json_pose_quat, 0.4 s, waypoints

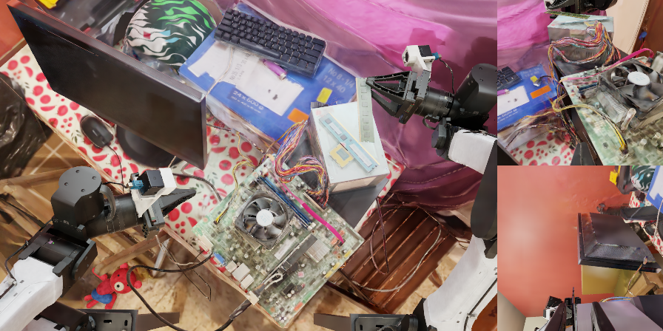R 457 -236 477, 32 95 -2, -5 -1 -100, 22. L 236 98 482, 36 -88 -32, -92 -38 1, 0. Camera 55 -10 1207, 31 1 -95, 2 -100 0
{"right": {"position": [0.457, -0.236, 0.477], "rotation": [0.692, -0.702, 0.134, -0.099], "gripper": 0.022}, "left": {"position": [0.236, 0.098, 0.482], "rotation": [0.328, 0.678, -0.448, 0.481], "gripper": 0.000}}

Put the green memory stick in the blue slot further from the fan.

{"right": {"position": [0.459, -0.231, 0.483], "rotation": [0.692, -0.703, 0.124, -0.106]}, "left": {"rotation": [0.331, 0.678, -0.448, 0.480]}}
